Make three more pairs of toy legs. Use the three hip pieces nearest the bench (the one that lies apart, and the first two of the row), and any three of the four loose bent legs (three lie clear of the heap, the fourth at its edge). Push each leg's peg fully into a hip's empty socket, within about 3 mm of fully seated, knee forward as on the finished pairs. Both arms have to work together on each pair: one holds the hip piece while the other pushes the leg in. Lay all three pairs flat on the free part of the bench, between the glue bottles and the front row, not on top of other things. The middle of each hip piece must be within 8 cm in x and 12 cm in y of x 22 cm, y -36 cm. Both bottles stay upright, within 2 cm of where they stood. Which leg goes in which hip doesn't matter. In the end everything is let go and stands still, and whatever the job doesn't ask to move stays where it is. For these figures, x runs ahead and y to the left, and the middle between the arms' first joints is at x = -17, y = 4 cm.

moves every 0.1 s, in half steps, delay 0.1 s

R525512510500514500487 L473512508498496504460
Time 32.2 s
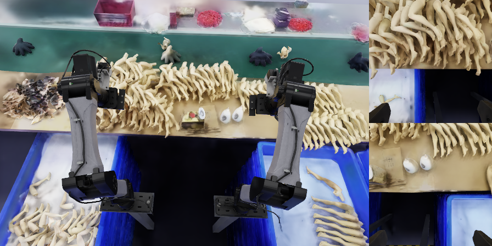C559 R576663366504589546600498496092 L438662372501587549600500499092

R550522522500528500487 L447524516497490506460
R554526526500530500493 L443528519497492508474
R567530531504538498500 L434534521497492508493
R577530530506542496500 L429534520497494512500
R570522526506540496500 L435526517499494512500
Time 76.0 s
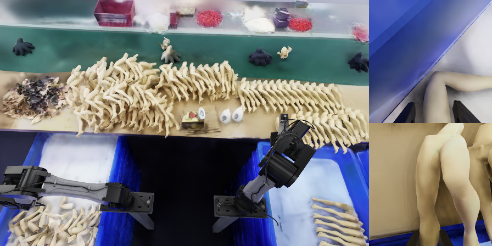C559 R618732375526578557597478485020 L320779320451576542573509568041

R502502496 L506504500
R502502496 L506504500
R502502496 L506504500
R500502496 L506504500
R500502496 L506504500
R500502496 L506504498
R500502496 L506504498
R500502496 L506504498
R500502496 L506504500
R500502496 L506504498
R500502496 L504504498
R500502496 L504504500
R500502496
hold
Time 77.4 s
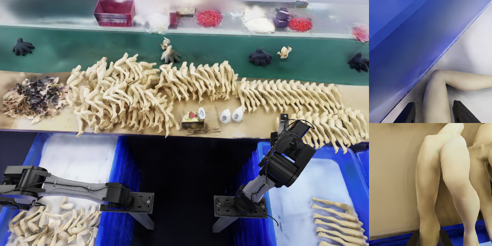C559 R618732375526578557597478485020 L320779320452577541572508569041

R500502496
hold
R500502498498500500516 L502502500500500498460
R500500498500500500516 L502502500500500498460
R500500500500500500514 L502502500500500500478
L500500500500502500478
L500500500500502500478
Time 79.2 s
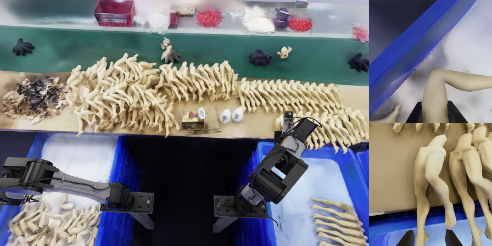C559 R618716368529577557596475484034 L328756319456580541573505568024

R455418470502480504500 L545348506504516506490
R445456490502472506500 L547370508504516502490
R442482505502468506500 L549388512504516500490
R453490510504474506500 L539418509504512500490
R459480519510472499500 L532412523504514504490
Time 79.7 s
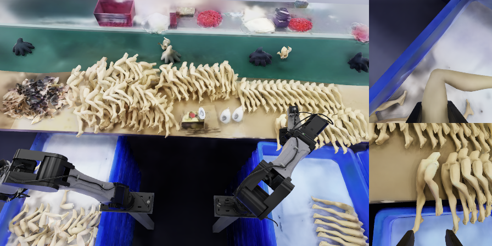C559 R614702364527575561596473492034 L335733319459580544577505564024

R458474529516468497500 L527402538505516508490
R455472538517464493500 L528388550503518510490
R462474531518472495500 L516396547503516514490
R463472533519472492500 L511400559505518516490
R463470537521472490500 L508408570505518516490
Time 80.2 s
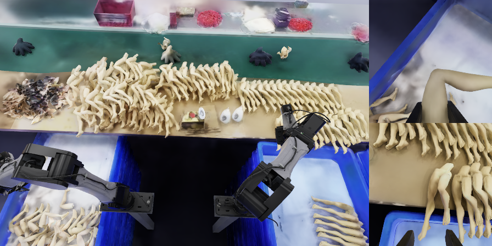C559 R609700367519573566596471505034 L341724324464581546580502560024

R457472542523466488500 L511406583505518516490
R465478535521472492500 L504410568505514516490
R464480531521472492500 L505406564505510518490
R460482531521470490500 L507408564505508518490
R452484532523466490500 L514406573505510518490
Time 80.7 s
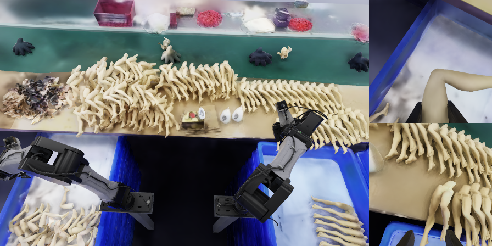C559 R605696373514567573592465515034 L345718337469581550586502551024

R458488526519472492500 L507412562505508518490
R458486526519472492500 L509410559507508517490
R454482526521470490500 L513408559507506515490
R448482528523466490500 L520404571507508517490
R456486522519472492500 L515408561507508517490
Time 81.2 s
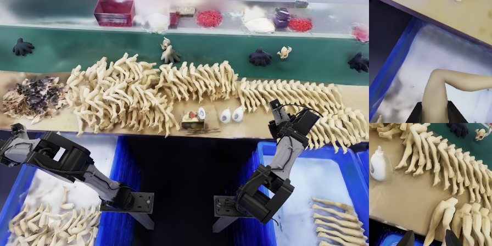C559 R600695377506561579587458525034 L350713349472580553589502545023

R456484522521472492500 L519408559507506517490
R453482520521470490500 L523408556507506515490
R446482522523468490500 L529402564509508517490
R453482518519472492500 L522408554509506517490
R453482516521472492500 L526406552511506517490
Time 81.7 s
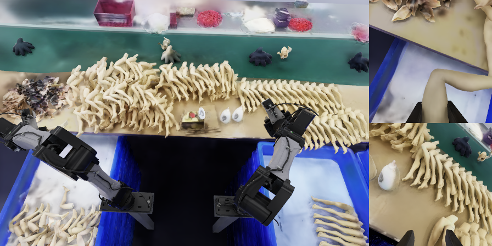C559 R594692381498555583581451534034 L358707362475579555593503537023

R451482514523470490500 L530406552511506515490
R445482515525468490500 L539402563511508517490
R451484512521472492500 L530406552511506517490
R453480512521472490500 L532406548513506517490
R449480510523470490500 L536404545513506515490
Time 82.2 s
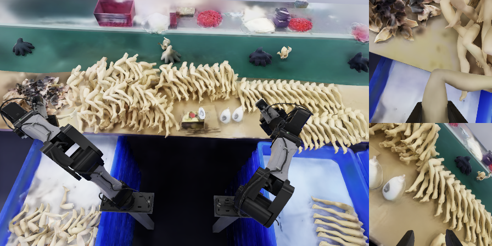C559 R589690383491549587573444539034 L366701372478578558595504531023

R443480509523466490500 L546400552513508515490
R450484504519472492500 L538406545513506515490
R450482504521472492500 L541404541515506515490
R446482502521470490500 L545406538515504515490
R440484503523468490500 L556400546515506515490
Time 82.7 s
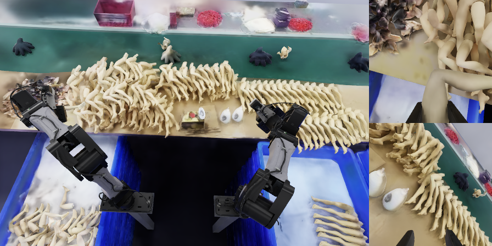C559 R583688385482542589564436543034 L375695380481577560597504525023

R450486500521472492500 L545404540517506515490
R450486498521472492500 L545402534517506515490
R448484496523470490500 L549404532517506513490
R440480497525468490500 L559400535517508513490
R449484494521472492500 L551404530519506512490
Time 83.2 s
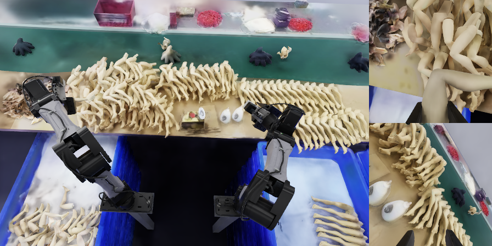C559 R577686387473536589553428545034 L386689388485576563598504519023

R449484494521472492500 L552406526519506512490
R447484492521472492500 L556410524519506510490
R439484491523468490500 L571408530519508510490
R449488490519472492500 L556412526519506510490
R451486488521472492500 L556416520517506509490
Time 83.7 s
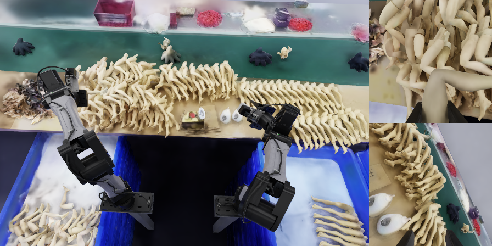C559 R570683387464530588543421544034 L399684394490575566599504510023

R449488484523472492500 L560422517515506507490
R440488483523468492500 L576426522514508505490
R448490482519474492500 L564426517516506505490
R450486482521474492500 L561430511516506503490
R448488480523472492500 L563432511514506503490
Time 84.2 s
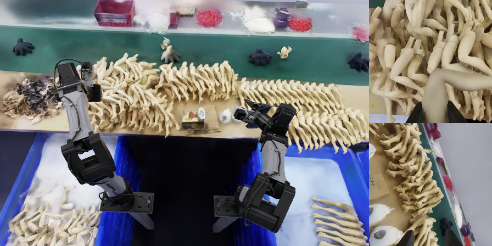C559 R564681387455524586533415541034 L413682398497576565600501503023

R444488476525468490500 L575434512512508503490
R452492480519472492500 L563434511514506503490
R452490478521472492500 L561436505514506503490
R450490474521472492500 L562438503514504501490
R443492471523470492500 L576438502514508501490
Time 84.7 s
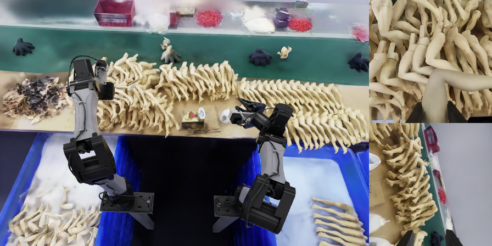C559 R558678386446519582523409535034 L427682400504578563600498496023

R454494474520474494500 L564436503516506501490
R454494472522474494500 L562438497514506501490
R453492470521472492500 L564440495514506501490
R447494466523470492500 L580440493512508499490
R455494470519474492500 L562438495514506499490
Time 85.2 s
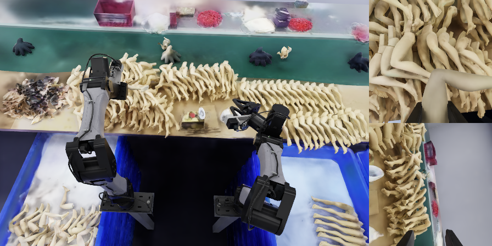C559 R551676383438513577514405528034 L442683400510580559599496488023

R455496468522474494500 L559438491514506499490
R453496466521472492500 L563438487514506499490
R449496460523470492500 L577440484514508499490
R459498465520474494500 L561438487516506499490
R459498463522474494500 L557438485516506499490
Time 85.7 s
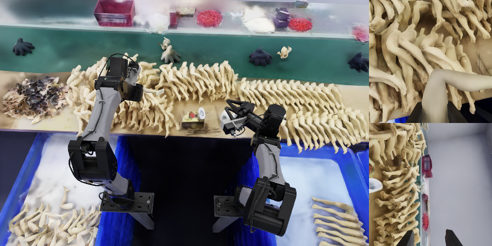C559 R545674380429509570506402518034 L458683398517582554597493479023

R457500461522474494500 L559440481514506497490
R452500458523470492500 L572440476512508497490
R461502461520474494500 L557438481514506497490
R463500461520474494500 L554438478514506497490
R460502457522474494500 L556442471514504497490
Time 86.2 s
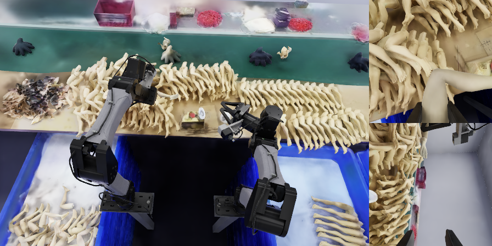C559 R540673377422504563500400507034 L471683393522584550595492471023

R458504453521472492500 L564444467514506497490
R464506457518476495500 L554442472514506495490
R460506471514480497500 L538444475514504495490
R456510481510484497500 L530444477514502495490
R455512490506488500500 L530444479516502497490
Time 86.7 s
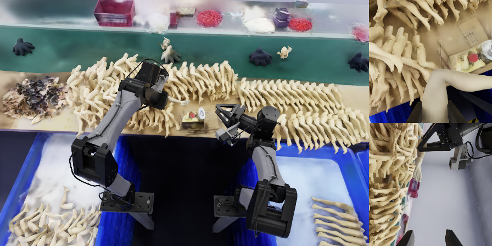C559 R534671373416501554495400495034 L482684388525586545593491465023

R468516499502494500500 L530442479516502495490
R476518504 L521442484518500495490
R482518505 L515442489518500495490
R484518505 L513442491518500495490
R486516505498502500500 L513444491516500495490
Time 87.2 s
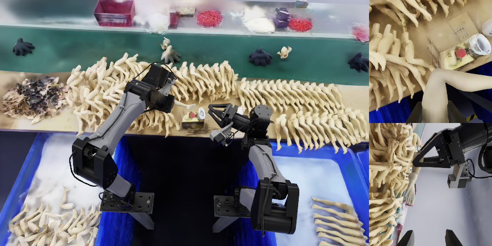C559 R527671373413500549495401491034 L488684384527586543592490462023

R486516505 L511444491516500495490
R486514505 L513444493518500495490
R488514505 L510444497518500495490
R494512502 L504442500517498493490
R498510502 L500444502517498493490
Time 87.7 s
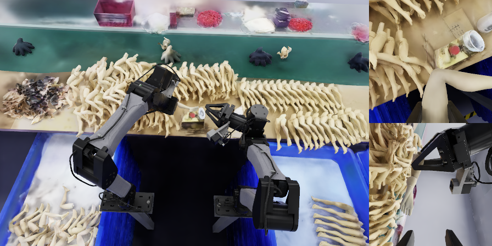C559 R525672373413501549494401492034 L491684382527587542591490461023

R498510500 L498442504517498493490
R498510500 L498442504517498493490
R498510500 L498442504519498492490
R498510498 L498450502518498495490
R498512498 L498466502512498497490
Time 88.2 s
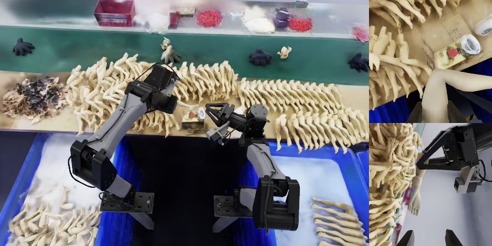C559 R525672374413501549494401491034 L491680381528585545591490461023

R498510498 L502484506506500500490
R500508498 L504500506
L504508504
L504508504
L502508504
